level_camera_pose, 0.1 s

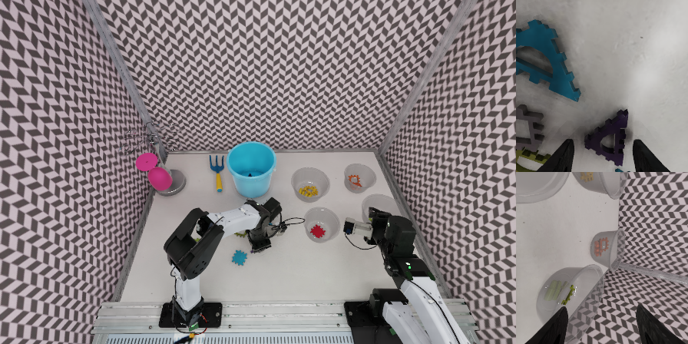R 392 736 381, 7 48 87, 2 -87 48, 64. L -10 873 340, 1 100 0, 36 0 -93, 55. Camera 892, -1 78 63, 100 1 0
R598684345507548587502413548064 L497718335501600500536500407055

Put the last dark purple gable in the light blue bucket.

R598683345508547588503412547064 L497720334499600500537500407054
